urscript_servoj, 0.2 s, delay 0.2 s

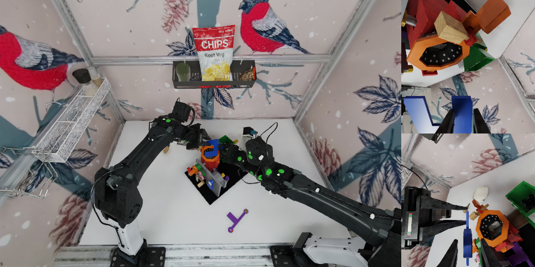R joints 42 77 57 -2 6 48, 337 -30 254, 75 55 -37, 19 -71 -68, 28. L joints -24 106 100 -49 36 -111, 387 31 227, 19 -72 -67, 93 -10 36, 22. Camera -51 62 798, 65 0 -76, -1 -100 -1
servoj([0.7327, 1.3366, 1.0008, -0.0411, 0.1064, 0.8326]) # right
rq_move(175) # right
servoj([-0.4177, 1.8506, 1.7486, -0.8549, 0.6199, -1.9314]) # left
rq_move(193) # left

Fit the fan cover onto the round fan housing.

servoj([0.7267, 1.3532, 0.9978, -0.0165, 0.0772, 0.8330]) # right
rq_move(173) # right
rq_move(255) # left
